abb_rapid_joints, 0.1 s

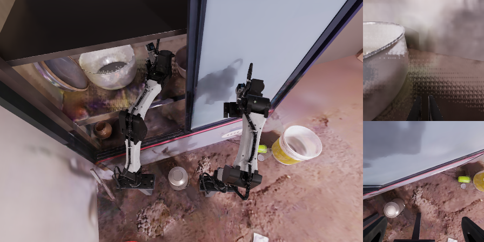R joints -13 76 99 -84 -6 -11, 272 -275 760, 49 -2 -87, -1 -100 1, 94. L joints -20 119 122 -22 -59 -15, 556 175 822, 76 64 -16, 64 -77 -2, 10. Camera -173 -33 1393, 52 2 -85, 3 -100 0
T_ROB_R: MoveAbsJ [-12.7,75.9,98.8,-83.9,-5.6,-11.3], vmax, fine, tool0;
T_ROB_R: g_MoveTo 93.8;
T_ROB_L: MoveAbsJ [-20.3,118.5,122.5,-21.9,-59.3,-14.9], vmax, fine, tool0;
T_ROB_L: g_MoveTo 9.7;

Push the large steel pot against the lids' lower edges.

T_ROB_R: g_MoveTo 94.0;
T_ROB_L: MoveAbsJ [-18.0,122.9,126.4,-21.0,-59.2,-14.0], vmax, fine, tool0;
T_ROB_L: g_MoveTo 9.1;
